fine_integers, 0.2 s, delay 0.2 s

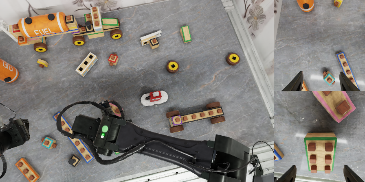R 201 66 73, 1 3 -100, 17 -99 -2, 82. L 297 359 156, 50 5 -87, 10 -99 0, 65. Camera 162 7 759, 26 -6 -96, -22 -98 0
20124,6606,7327,-31043,-2647,-193,8237,29655,35935,15552,-30036,-1558,-8025,6498

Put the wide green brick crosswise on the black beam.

19754,6537,5846,-31210,-2758,44,8320,29648,35931,15533,-30048,-1560,-8006,6542
